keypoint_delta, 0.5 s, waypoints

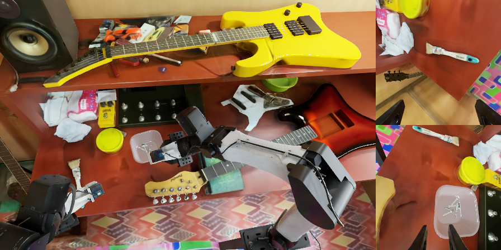R -44 686 278, -71 70 1, -34 -35 87, 29. L -305 639 135, -28 80 53, 31 60 -74, 93. Camera 794, 5 87 50, 100 -6 0

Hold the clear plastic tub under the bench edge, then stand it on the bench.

R512482495499500497495496504 L499471499510506476506518495
